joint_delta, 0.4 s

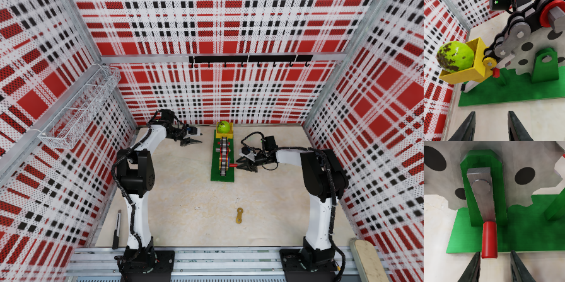R joints 11 124 74 -14 -58 -59, 409 -84 60, 7 88 -47, 100 -9 -2, 32. L joints -4 129 110 -44 60 88, 496 117 174, 15 -88 -44, -90 6 -42, 35. Camera -50 52 806, 64 0 -77, -1 -100 -1

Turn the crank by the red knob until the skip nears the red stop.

R466468516382485412501 L500500500500500500501
